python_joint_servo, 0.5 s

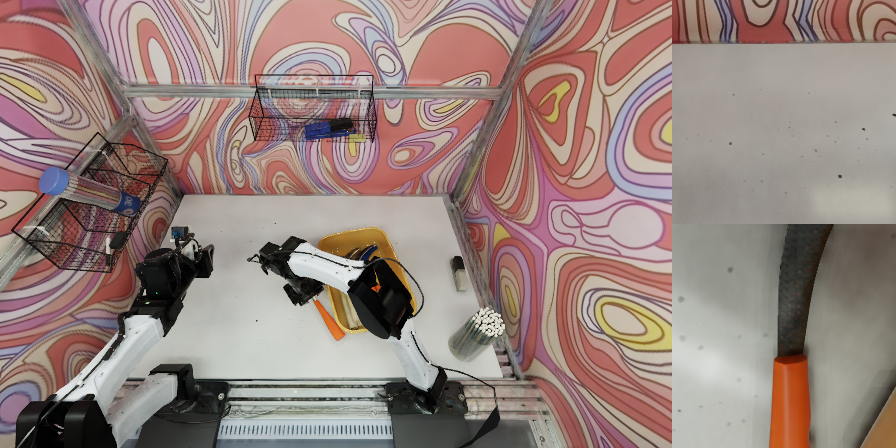R joints 54 123 101 -74 10 20, 251 -2 81, 8 -18 -98, 56 -80 20, 31. L joints 1 54 27 7 1 1, 336 305 200, 93 -2 -36, -2 -100 0, 50. Camera -139 -72 883, 64 0 -77, 0 -100 0
right.servo_j([0.942, 2.151, 1.770, -1.291, 0.167, 0.346])
right.gripper.move(0.031)
left.servo_j([0.011, 0.943, 0.463, 0.114, 0.021, 0.022])
left.gripper.move(0.050)

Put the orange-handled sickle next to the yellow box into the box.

right.servo_j([0.929, 2.160, 1.657, -1.172, 0.168, 0.336])
right.gripper.move(0.033)
left.gripper.move(0.051)
